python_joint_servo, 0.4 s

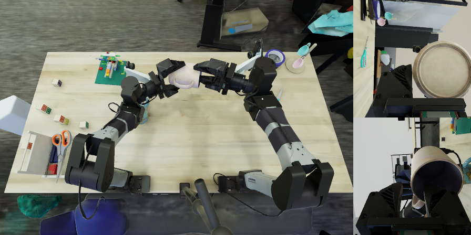R joints 6 80 59 9 -60 79, 364 -33 320, 39 92 -10, -3 -9 -100, 37. L joints -13 89 44 49 46 -98, 392 18 273, 51 -86 5, 5 8 100, 89. Camera -14 35 863, 36 0 -93, 0 -100 0
right.servo_j([0.113, 1.392, 1.023, 0.160, -1.045, 1.383])
right.gripper.move(0.037)
left.servo_j([-0.233, 1.557, 0.762, 0.861, 0.809, -1.703])
left.gripper.move(0.089)

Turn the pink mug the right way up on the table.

right.servo_j([0.129, 1.416, 1.033, 0.207, -1.003, 1.412])
right.gripper.move(0.000)
left.servo_j([-0.235, 1.553, 0.760, 0.856, 0.803, -1.707])
left.gripper.move(0.070)
